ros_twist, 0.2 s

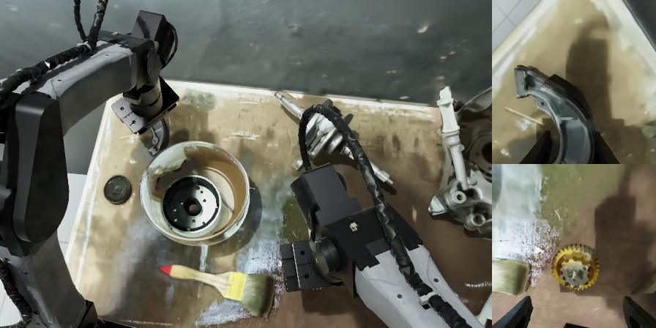R 187 -104 71, 0 -1 -100, 35 -94 1, 88. L 398 255 26, 11 18 -98, 83 -55 -1, 41. Camera 93 -5 700, 35 8 -93, 22 -97 0

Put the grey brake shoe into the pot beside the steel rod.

right_twist: {linear: {x: 0.000, y: 0.000, z: 0.000}, angular: {x: 0.00, y: 0.00, z: 0.00}}
right_gripper: {position: 0.088}
left_twist: {linear: {x: -0.001, y: -0.005, z: 0.017}, angular: {x: 0.01, y: 0.01, z: 0.00}}
left_gripper: {position: 0.000}
